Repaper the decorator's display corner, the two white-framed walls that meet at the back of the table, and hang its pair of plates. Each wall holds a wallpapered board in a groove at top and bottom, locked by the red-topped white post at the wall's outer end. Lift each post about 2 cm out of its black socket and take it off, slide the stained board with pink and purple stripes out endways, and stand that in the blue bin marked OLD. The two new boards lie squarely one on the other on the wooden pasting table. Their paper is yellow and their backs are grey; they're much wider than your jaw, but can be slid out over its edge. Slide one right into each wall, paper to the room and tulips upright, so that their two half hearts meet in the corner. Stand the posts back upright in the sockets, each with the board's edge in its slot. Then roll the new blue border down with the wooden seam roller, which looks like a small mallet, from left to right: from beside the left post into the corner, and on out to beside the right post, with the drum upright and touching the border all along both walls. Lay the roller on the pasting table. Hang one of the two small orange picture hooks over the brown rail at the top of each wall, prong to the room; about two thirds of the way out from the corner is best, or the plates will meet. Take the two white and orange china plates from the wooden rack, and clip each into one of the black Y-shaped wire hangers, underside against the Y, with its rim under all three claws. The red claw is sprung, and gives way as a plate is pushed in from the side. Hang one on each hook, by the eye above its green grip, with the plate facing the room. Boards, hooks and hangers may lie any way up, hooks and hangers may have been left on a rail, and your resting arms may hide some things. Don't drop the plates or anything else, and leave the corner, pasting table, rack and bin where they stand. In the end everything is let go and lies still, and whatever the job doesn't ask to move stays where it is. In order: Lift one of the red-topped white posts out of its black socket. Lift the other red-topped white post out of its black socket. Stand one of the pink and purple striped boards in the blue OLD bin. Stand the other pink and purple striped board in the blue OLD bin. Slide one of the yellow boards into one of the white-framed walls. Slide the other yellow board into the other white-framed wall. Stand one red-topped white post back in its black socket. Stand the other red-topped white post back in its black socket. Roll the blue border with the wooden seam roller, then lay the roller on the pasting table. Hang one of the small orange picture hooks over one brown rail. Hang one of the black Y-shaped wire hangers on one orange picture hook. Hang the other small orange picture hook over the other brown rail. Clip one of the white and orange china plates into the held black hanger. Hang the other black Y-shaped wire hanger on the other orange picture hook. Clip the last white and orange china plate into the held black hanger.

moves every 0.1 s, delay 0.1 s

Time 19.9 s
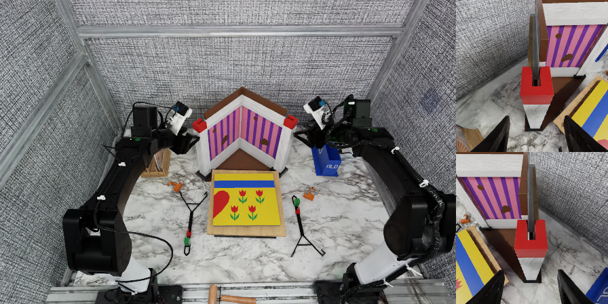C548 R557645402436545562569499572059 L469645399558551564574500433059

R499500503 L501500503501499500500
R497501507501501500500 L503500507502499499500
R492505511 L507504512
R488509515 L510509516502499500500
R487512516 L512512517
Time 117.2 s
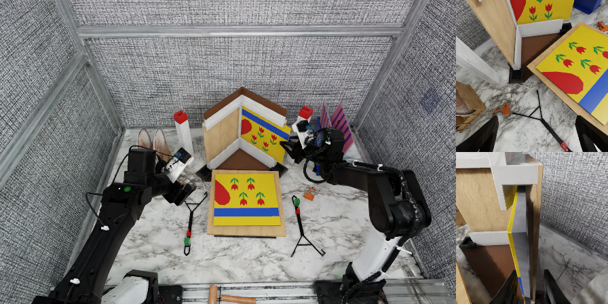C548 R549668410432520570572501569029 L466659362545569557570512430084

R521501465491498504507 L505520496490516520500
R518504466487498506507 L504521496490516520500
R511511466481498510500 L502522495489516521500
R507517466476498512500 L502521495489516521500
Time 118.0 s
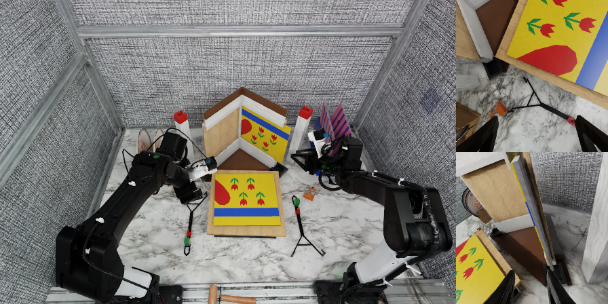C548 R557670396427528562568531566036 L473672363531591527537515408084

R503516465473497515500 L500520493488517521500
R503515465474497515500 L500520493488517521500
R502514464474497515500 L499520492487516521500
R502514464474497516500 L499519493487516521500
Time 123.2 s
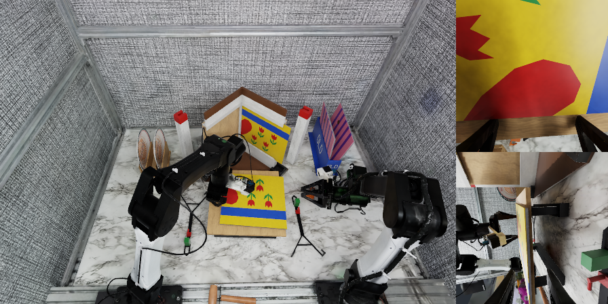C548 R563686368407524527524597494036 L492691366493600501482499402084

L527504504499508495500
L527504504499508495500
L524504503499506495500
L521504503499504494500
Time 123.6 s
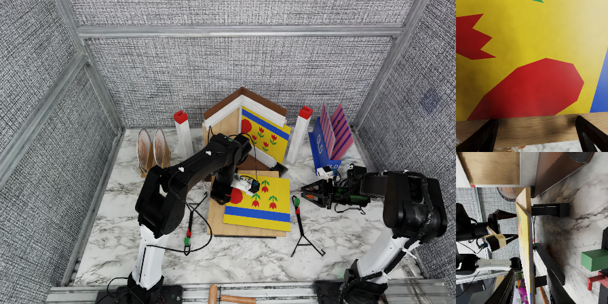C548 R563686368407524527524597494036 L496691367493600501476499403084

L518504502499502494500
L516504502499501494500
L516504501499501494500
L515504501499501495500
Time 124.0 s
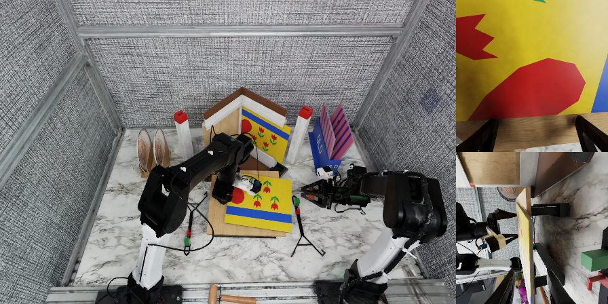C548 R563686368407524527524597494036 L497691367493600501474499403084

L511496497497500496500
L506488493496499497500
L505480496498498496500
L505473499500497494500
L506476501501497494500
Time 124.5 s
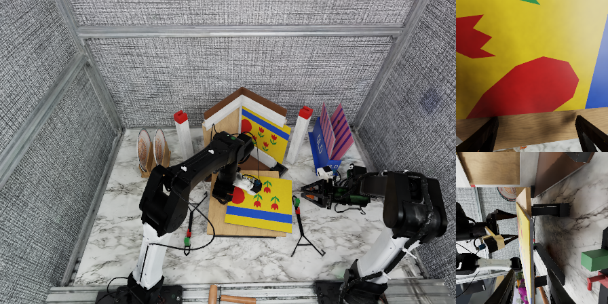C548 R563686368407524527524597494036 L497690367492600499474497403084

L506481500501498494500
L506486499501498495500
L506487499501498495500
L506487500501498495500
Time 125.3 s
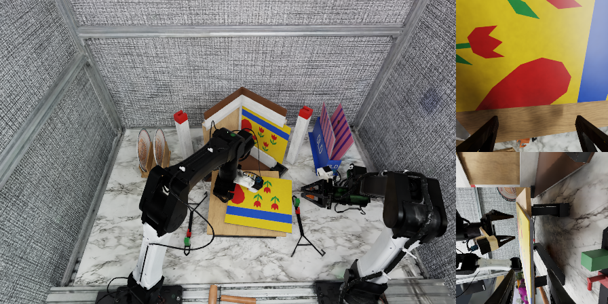C548 R563686368407524527524597494036 L499687366495600498476497403084

L502492502
L501495502
hold
hold
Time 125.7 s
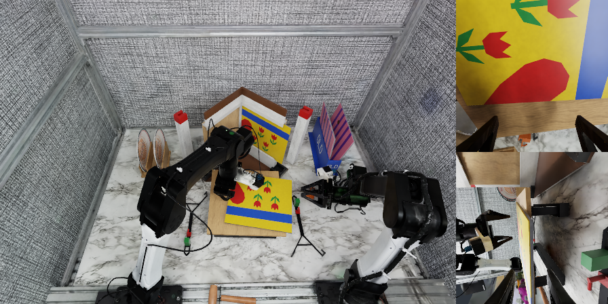C548 R563686368407524527524597494036 L500684367498600500476500403084

L499502500
L499502500
L499502500
L499502500
L499502500
L499502500
L499502500
L499502500
L499502500
L499502500
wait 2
R497500505501500500500 L504495497499498497460
R495500510503500499500 L509488494497495494460
R489501512503499500500 L516475494498491490469
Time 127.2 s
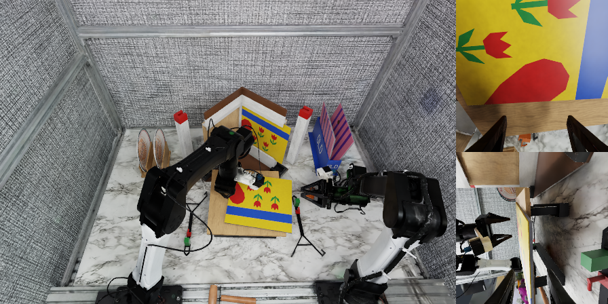C548 R562687368407525527524597493036 L500684367498600500477500403056

R486503513502498500500 L522462495501488487489
R484503512 L525456497502488485494
R484502511501498500500 L525453497504487485500
R484500509502498500500 L526452497505487484500
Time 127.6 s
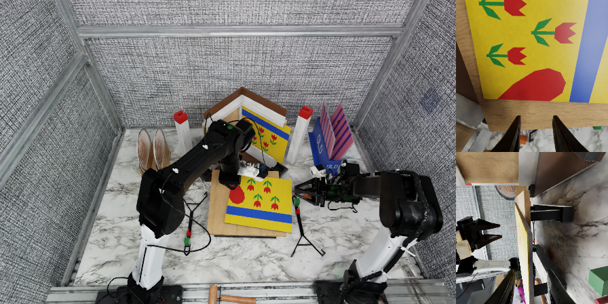C548 R557688370406524524524597494036 L505675368509600502488503401035

R486498510502498500500 L525455497505487485500
R488499507 L526454499506487484500
R490501505501499500500 L527453502507487483500
R492501504500499500500 L525457503507489484500
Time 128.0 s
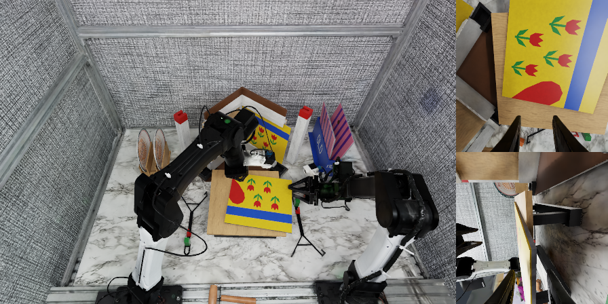C548 R552688371405524521524597495036 L510664368519598509499509400035

R494501504 L525455503509488484500
R496500504 L525451503511486483500
R498499504502499499500 L522455503511488485500
R499499503 L522451504513487483500
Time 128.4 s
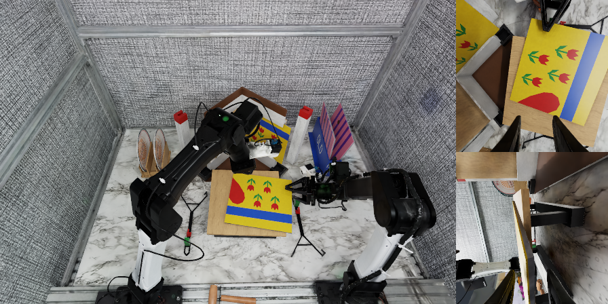C548 R550689371405524520523597493036 L517653368530594518514515402035

R500499502 L521448506514485482500
R500497504 L518454507513486484500
R500496504504500500489 L518454505513485484500
R500496504503500500489 L517453505514483483500
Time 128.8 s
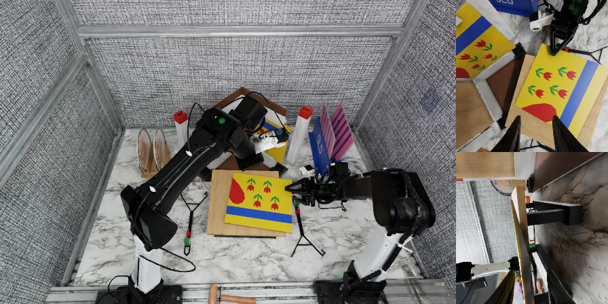C548 R550690371405525519524597492034 L521642367539587530527520406035

R500497503503500500493 L516447503516482480500
R500497503 L514442501517481478500
R500497502502500500489 L509440501517480477500
R500498502501500500490 L507440503517480476500
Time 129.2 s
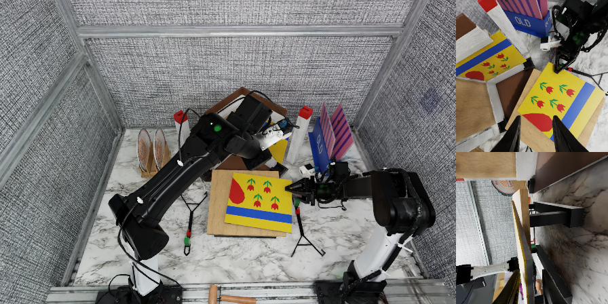C548 R550690371405525519524597494023 L525630365545577545543525413035

R500499501501500500495 L502444503515480476500
L498446503514480476500
R500499500500500500484 L492446503514480475500
R500499500500500500484 L487445502513480474500
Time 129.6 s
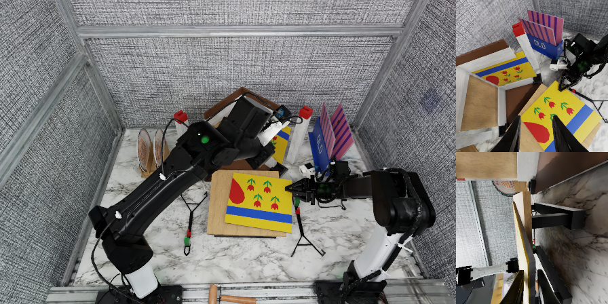C548 R550689372405524519523597495013 L524617363549563560561525424035

R500503499498501499491 L481445502512481473500
R501506498498501498492 L477445502512482472500
R501506498498501498492 L472448504511482472500
R501506498498501497492 L469451506510482472500
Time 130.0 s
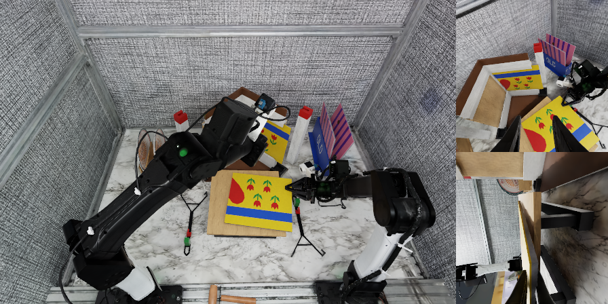C548 R549687372404521518521598497009 L517605361550547573576517437035

R501506498498501497492 L478460507508486478500
R500494497499500501492 L476463508507487477500
R499481496501499504492 L471465509507487476500
R499481497501499505492 L476473508506489481500
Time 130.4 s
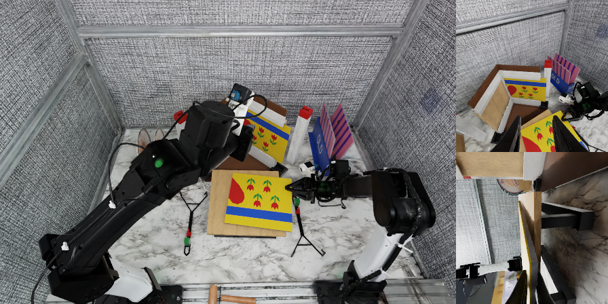C548 R549687372404521519521598497009 L508597360548534581585504447035

R500474498501499507492 L472468506507490478500
R502470499502499508493 L469465506508490475500
R502465502503500508494 L461470509509490472500
R503461505505501507494 L458469509510491470500
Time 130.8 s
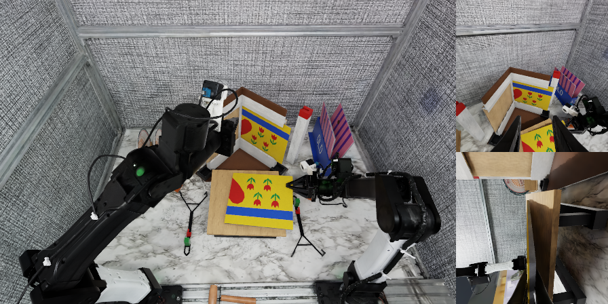C548 R549681372404519519519598497006 L498593362544525587590491457035

R502466504505500507495 L472470506510494475500
R500461509505505506495 L475476506512496477500
R497457513505509506495 L475485507512497478500
R497457513506510506495 L476493508510497481500
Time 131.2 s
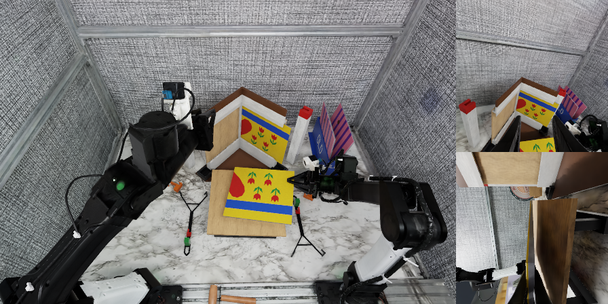C548 R550676374405518526517598495006 L485591364538511592590475465035

R494447516508512508495 L475492507513497481500
R493442516508514510495 L476493505516498481500
R493445512507512510495 L477496505515498484500
R490440510506513513495 L482491506514498487500
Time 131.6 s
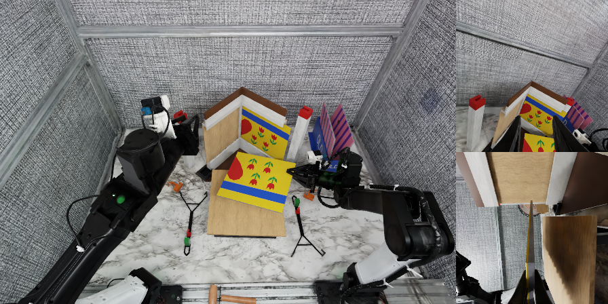C548 R548668379410515541513599494006 L474598367532502595589465471035

R488438507505514516495 L487484507515499488500
R488446503504511515495 L490484506513500490500
R487444502504511517495 L496493514508499494500
R487442504504513519495 L502497521504499497500
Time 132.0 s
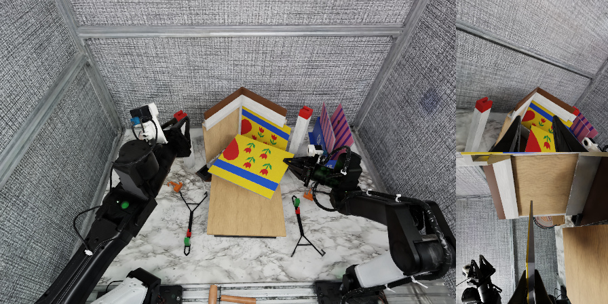C548 R544656381416506554502600492006 L468601370528495596587460472035

R489450501504510517495 L504497519503499499500
R490446501506510518495 L503496515
R492442502507510519495 L502490509504500498500
R489440501508510519495 L500483504506500497500
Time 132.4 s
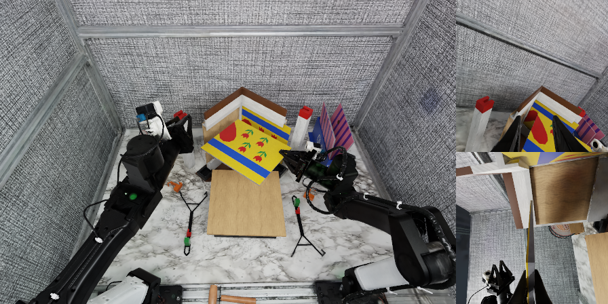C548 R540647383423497564489599490006 L469605376527498596588460474035

R485433501509511521495 L500481502506500497500
R484426503509513524495 L501482502506500498500
R482426505508515527495 L501482501506500498500
R482429507507516528495 L501481501506500498500
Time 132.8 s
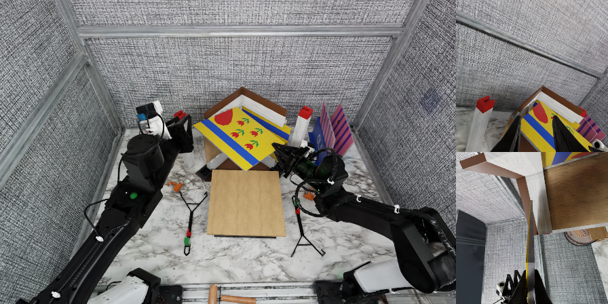C548 R533638384433489573474596491006 L469605376527498596588460475035

R484433508506517529495 L501481501506500497500
R484438511505517530495 L501481501506500497500
R484444511504517530495 L501483500506500498500
R484446510503517530495 L500488499504500498500
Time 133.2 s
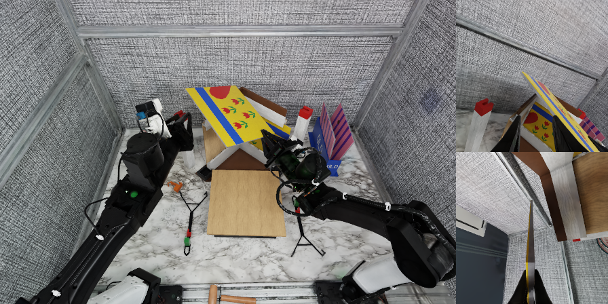C548 R525627386447478582457590496006 L469604376527496596588460474035

R483448509503517530495 L500493499
R483450509503517530495 L500497500
R481456509503517530495
R479463508502516529495
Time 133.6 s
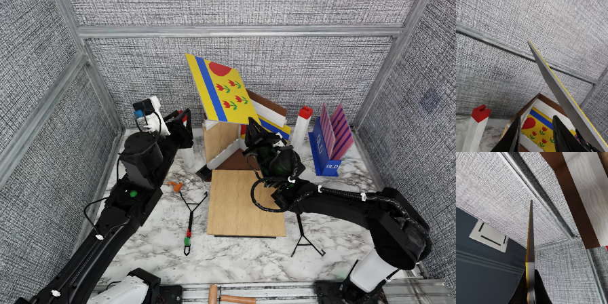C548 R514617390472471591437578505006 L469600376527492596587459472035

R477470506501516528495 L500502501
R475474504501515527495
R472481501501514527495
R469488499501514526495
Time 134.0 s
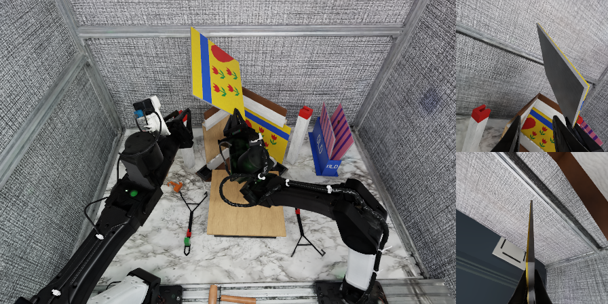C548 R504612392496471596424563516006 L469600376527492596587459472035

R468496495501511523495
R471500492501507519495
R478501491502504515495
R486495494504502512495
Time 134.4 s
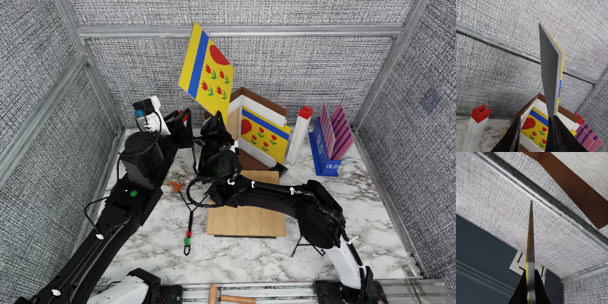C548 R492615390514476596416548525006 L469600376527492596587459472035

R489495497505500508495
R489497499505498505495
R487498499505497503495
R485498499505495503495
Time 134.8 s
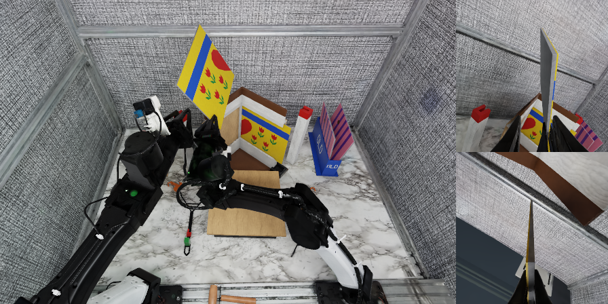C548 R490617389520479596414544528006 L469600376527492596587459472035

R485497499506495502495
R485496499506495502495
R485496500506495502495
R485496499506494502495
